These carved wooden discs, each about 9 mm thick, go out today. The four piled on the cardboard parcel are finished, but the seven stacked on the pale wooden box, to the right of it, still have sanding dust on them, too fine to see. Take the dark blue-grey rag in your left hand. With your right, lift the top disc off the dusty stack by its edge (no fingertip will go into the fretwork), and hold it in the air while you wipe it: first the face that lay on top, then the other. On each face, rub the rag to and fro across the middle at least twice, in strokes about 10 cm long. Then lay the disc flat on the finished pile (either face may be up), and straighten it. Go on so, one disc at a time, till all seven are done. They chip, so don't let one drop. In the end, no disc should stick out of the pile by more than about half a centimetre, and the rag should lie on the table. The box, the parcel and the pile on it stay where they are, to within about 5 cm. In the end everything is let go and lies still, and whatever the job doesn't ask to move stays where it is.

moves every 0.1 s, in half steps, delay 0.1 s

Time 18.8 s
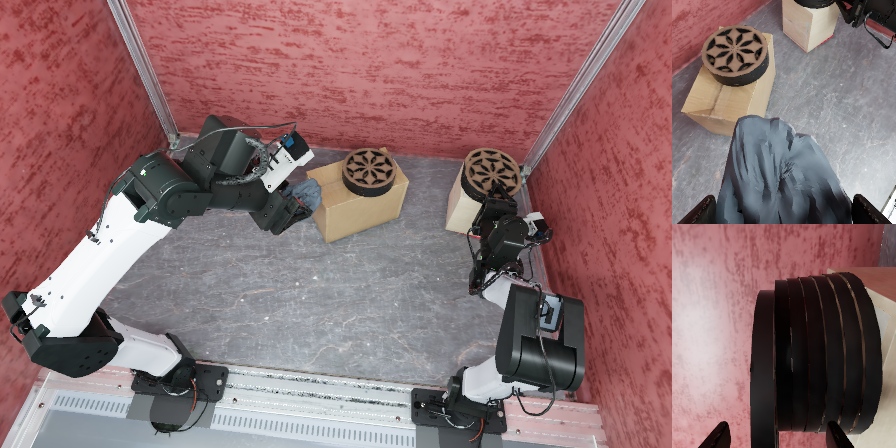C556 R596670393522504597500600496055 L485630353561567543558500419074

R498492504 L497510494495502507490
R498494502 L498510496496502504490
R498496502 L500508496
L500504496
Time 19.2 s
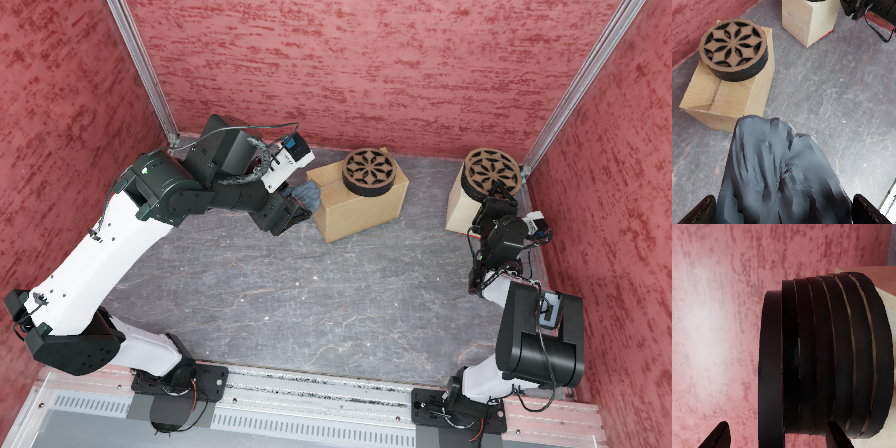C556 R596669393522501597499600499055 L485631353559569541558499418074

L500504498
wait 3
R501502494
R501502488
R500502484
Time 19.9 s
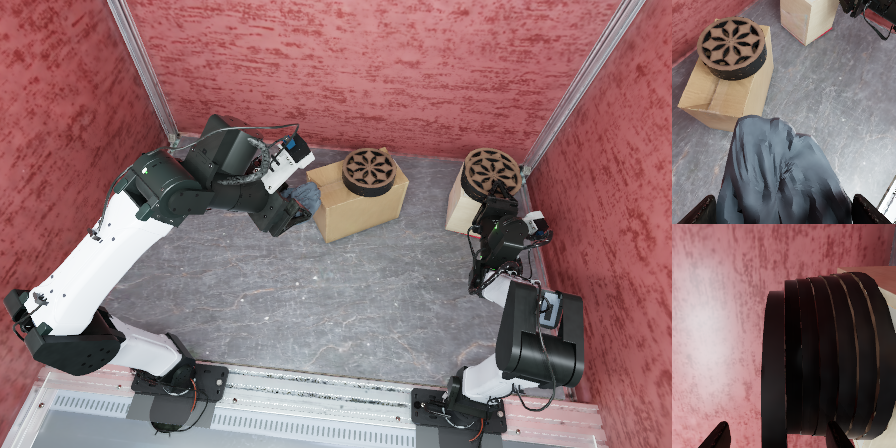C556 R596670393522502597499600498055 L485631353559569541557499418074

R499494486
R497486490
R499480492
R499482494
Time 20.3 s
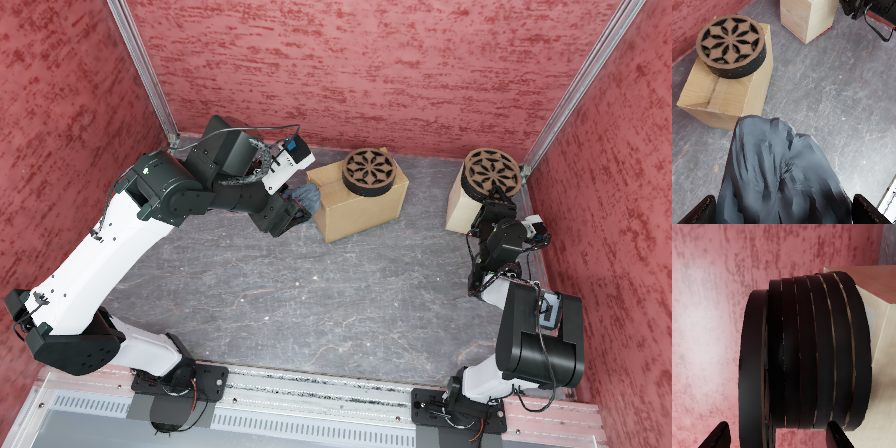C556 R596671392522503597498600497055 L485632353559570541557499418074

R499482494
R499482494
R499486494
R500494496
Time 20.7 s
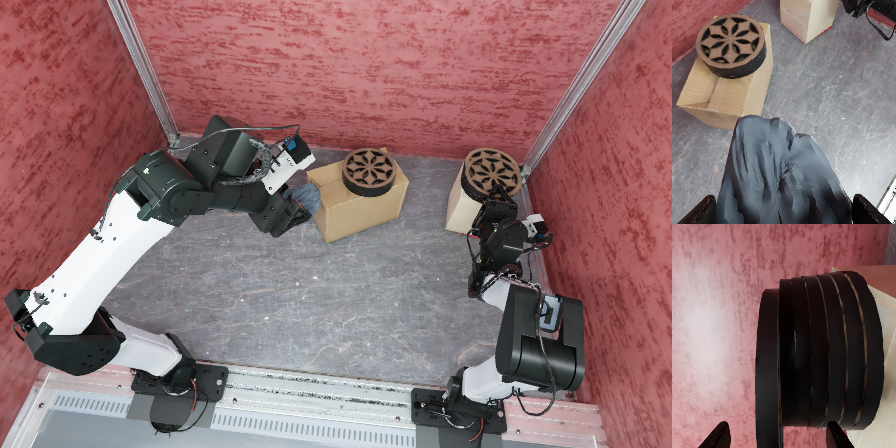C556 R596669391522501597499600499055 L485632353559570541557499418074

hold
R500506500
R500506500
R500506500
R500504500
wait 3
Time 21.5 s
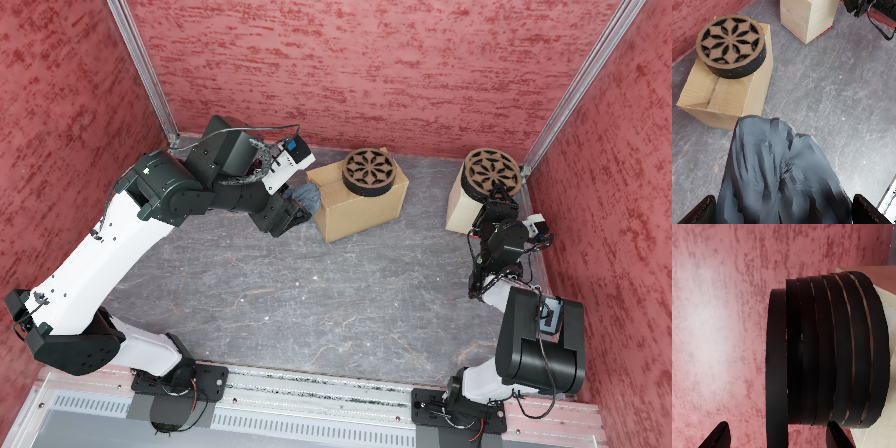C556 R596669391522501597499600499055 L485632353559570541557499418074

R500502502498500498460
R500502502498500498460
R500500500500500498464
R500498502500500498485
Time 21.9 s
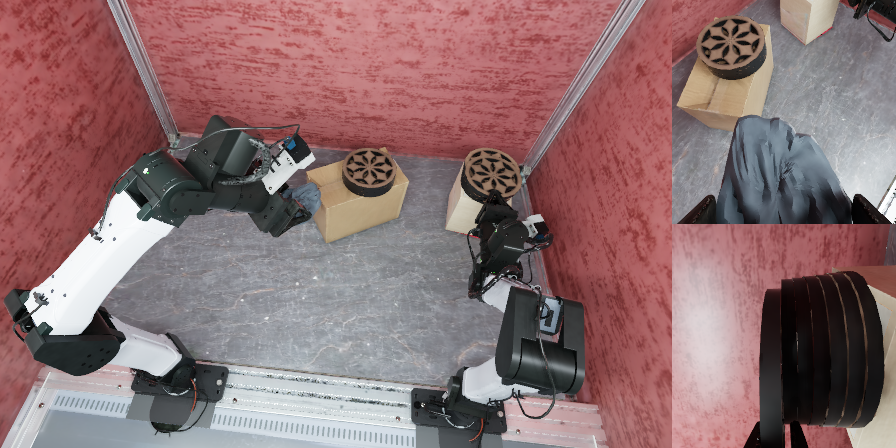C556 R596669391522501597499600499009 L485631353559569541557499418074

R500504502498500498492
R500504502498500500492
R500504502498500500492
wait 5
R481482494
R460460484 L500500498
R458452480
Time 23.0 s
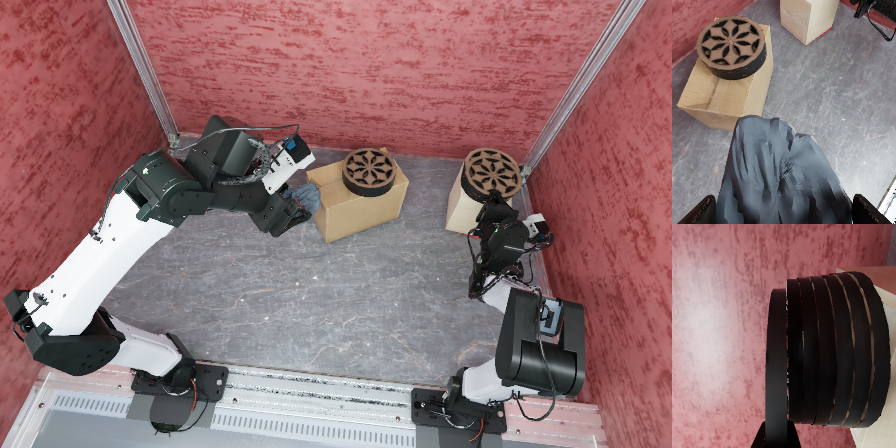C556 R595668390523503597499600497009 L485631353559569541557499418074

R443448475502494500492
R441448472506488499492
R432448466508482499492
R424450463510478499492
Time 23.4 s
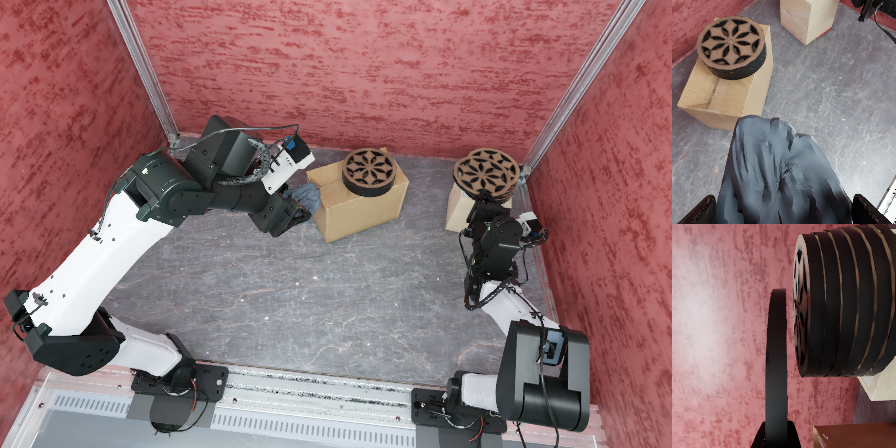C556 R585662386516505599499600495009 L484631353559569541557499418074

R418460462508474499492
R414468462506472499492
R412472462506470499492
R414472460506470501492
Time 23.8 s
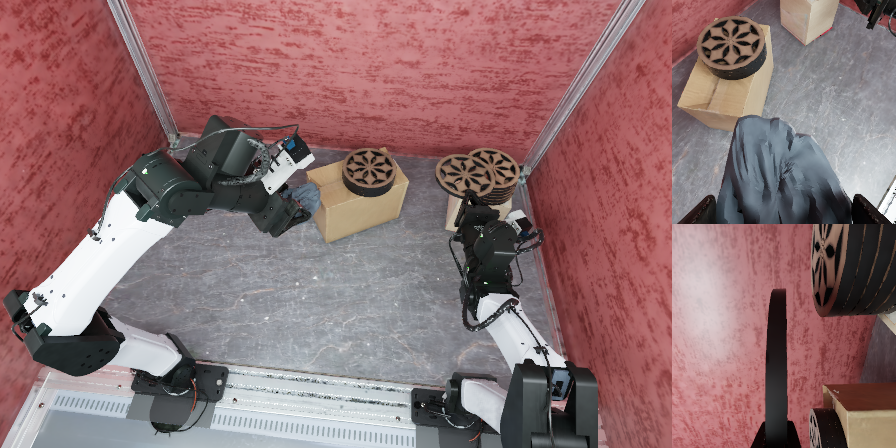C556 R573658380504504600500600496009 L484631353559569541557499418074

R414472460508470501492
R414472460508470501492
R412472460508470501492
R412474460508470501492
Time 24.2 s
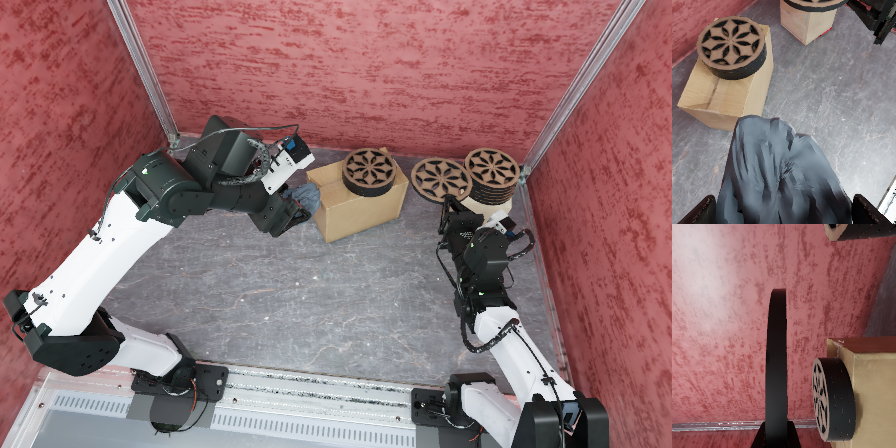C556 R559655375488504599500600496009 L484631353559569541557499418074

R414474460508470501492
R416476460508472501492
R418476460508472503492
R418472460508472503492
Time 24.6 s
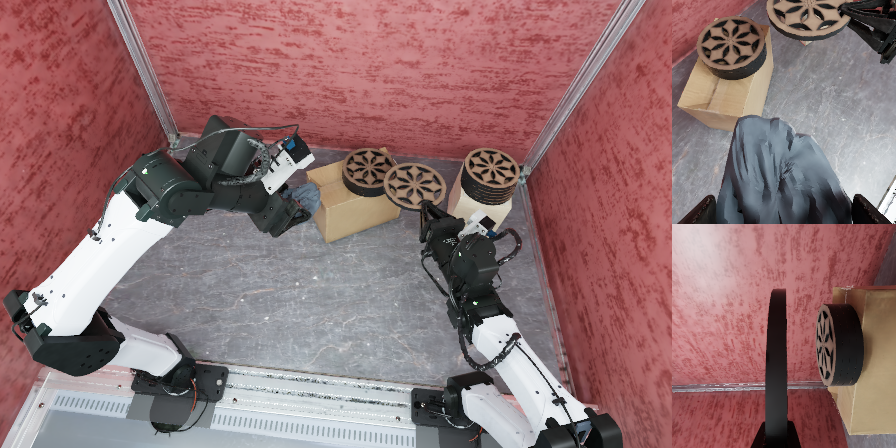C556 R545654369472505596501600495010 L484631353559569541557499418074

R420472459508472503492
R420468459509472505492
R424462461511474505492
R434458466513478507492
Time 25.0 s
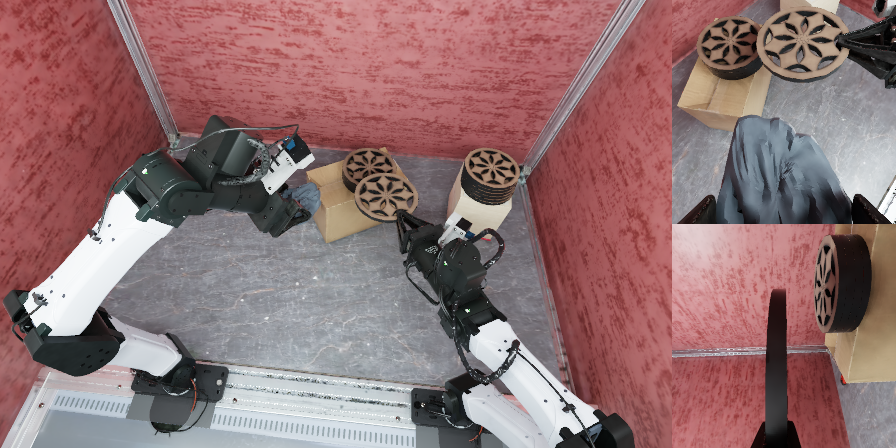C556 R532655362456508590503600493010 L484631353559569541557499418074

R447452473515484509492
R468448483515492509492
R475446488515494509492
R479446492515496511492
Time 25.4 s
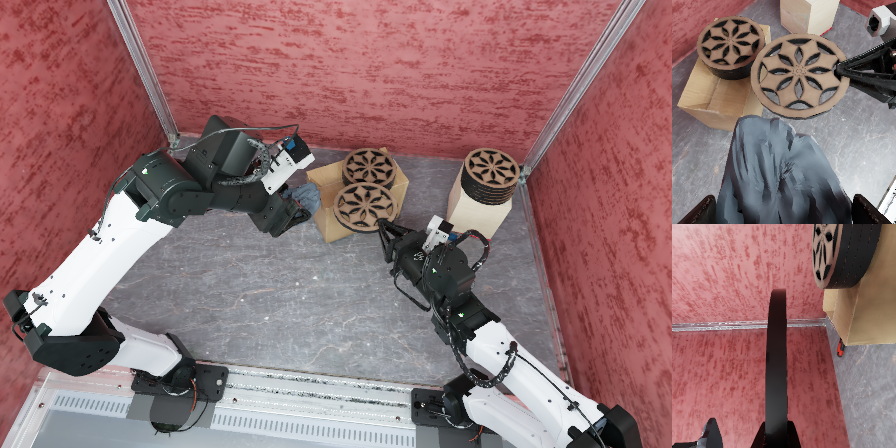C556 R524655358449509585504600492010 L484631353559569541557499418074

R477444490517494510492
R479446492515494511492
R481446494515496511492
R481444494515496511492
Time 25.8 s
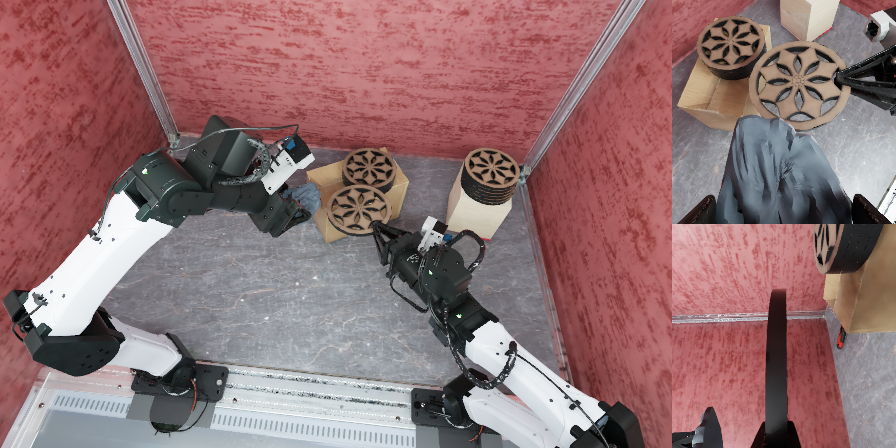C556 R521655357446509584504600493010 L484631353559569541557499418074

R479446494515496511492
R481446494515496511492
R488448497515498511492
R494448499515500511492
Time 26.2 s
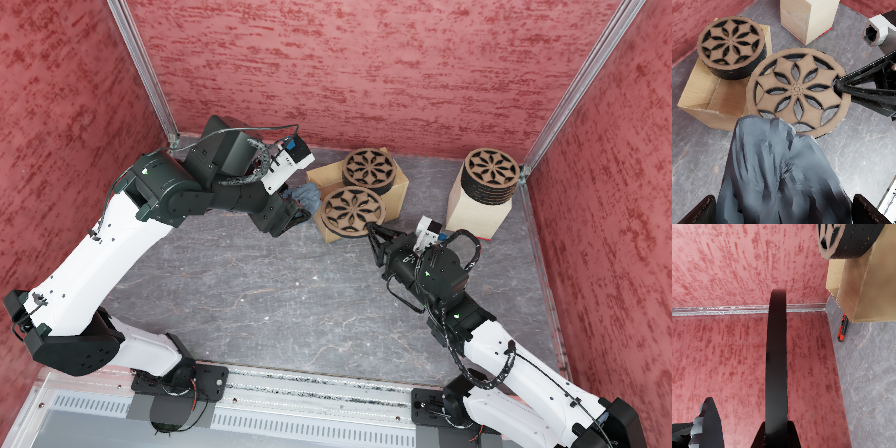C556 R519655356443509582505600493010 L484631353559569541557499418074

R496446502515502511492
R496446502515502511492
R496446502515502511492
R498448500515502511492
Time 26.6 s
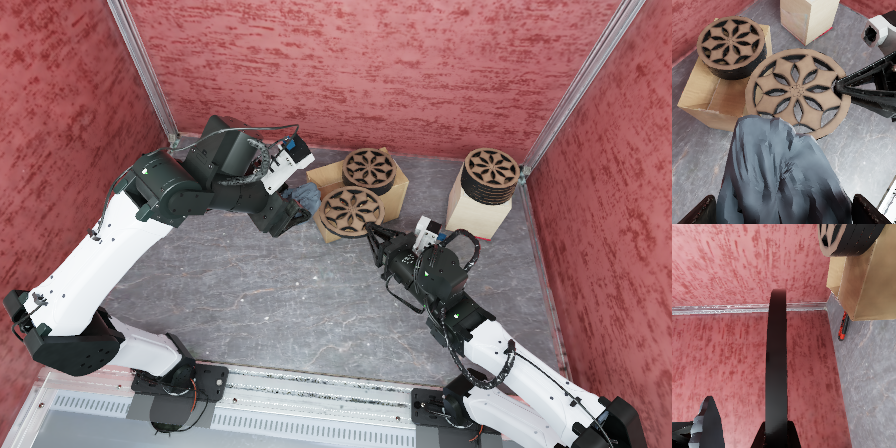C556 R518654356443508582504600493010 L484631353559569541557499418074

R498454500515500511492
R500462500513500509492
R500472500511500507492
R500480500507500505492
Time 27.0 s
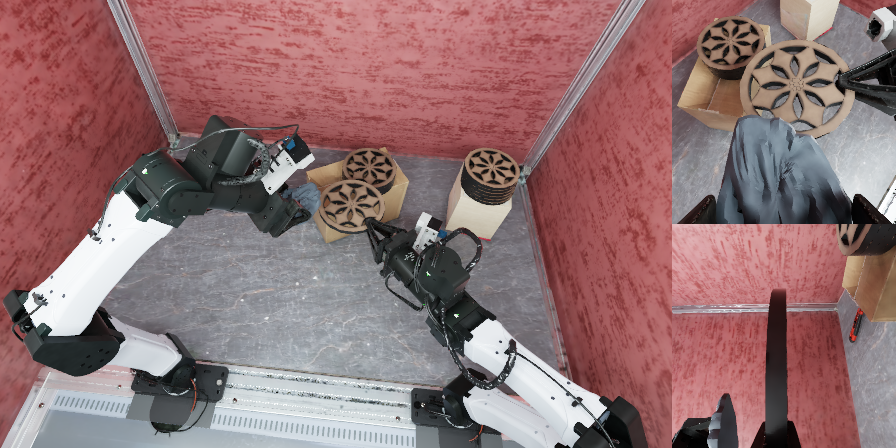C556 R518650356443502582501600498010 L484631353559569541557499418074

R500488500
R500496500
hold
R500504500
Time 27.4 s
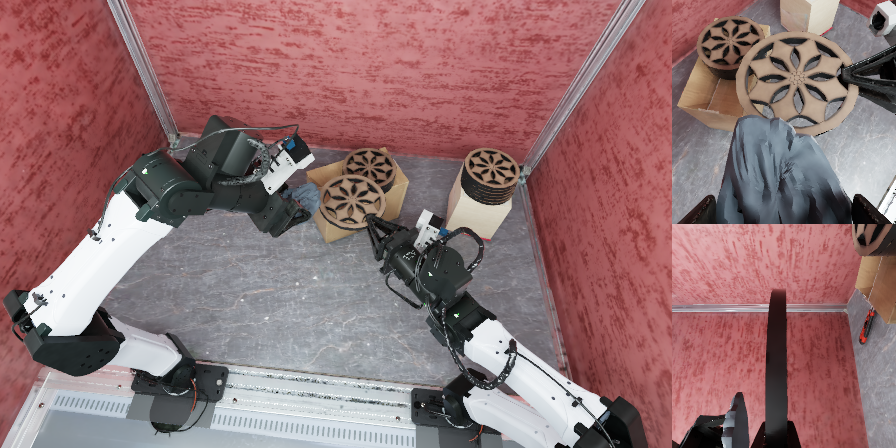C556 R518648356443500582500600500010 L484631353559569541557499418074

R500504500
R500504500
R500504500
R500504500
R500504500
R500504500
R500504500
R500504500
R500504498
R498504498
R498504498
L519516514
R500504500 L541534528
R500504500 L550540537
R500504500 L567542548
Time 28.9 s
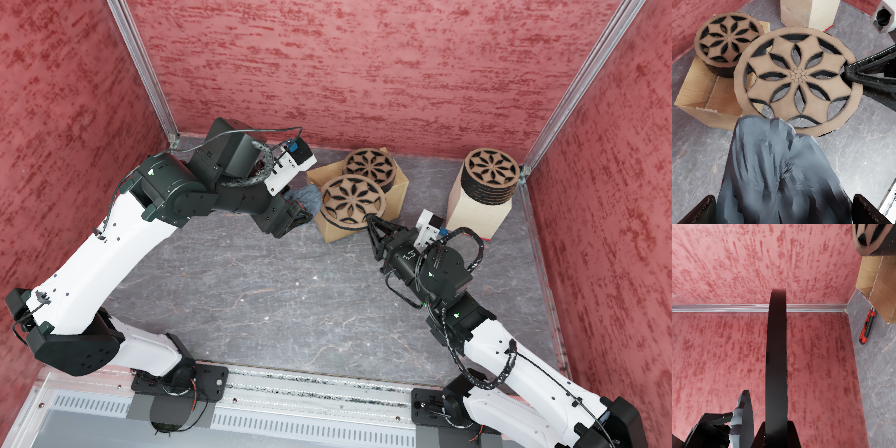C556 R518648356443500582500600500010 L487635354559570540557499418074

L576542555
L580542555
L580544555
L580546555
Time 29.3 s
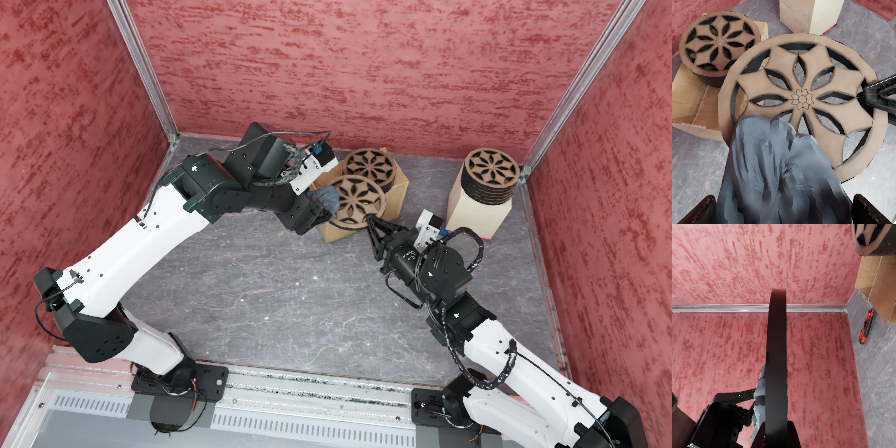C556 R518648356443500582500600500010 L496642361558571539557499418074

L567536548
L522532516
R500492500 L479530486
R500486500506500503492 L446528463
